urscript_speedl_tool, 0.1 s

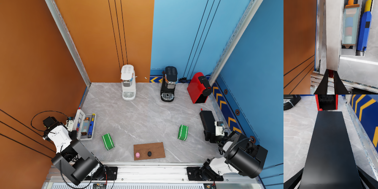R 498 864 375, 2 62 79, 100 1 -3, 94. L -447 786 301, -18 96 23, 98 16 9, 12. Camera 877, 0 76 64, 100 0 0

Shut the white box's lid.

speedl(in_tool([0.000, 0.000, 0.000, 0.00, 0.00, 0.00]), a=5) # right
rq_move(2) # right
speedl(in_tool([0.005, 0.027, -0.007, -0.12, 0.01, -0.05]), a=5) # left
rq_move(255) # left
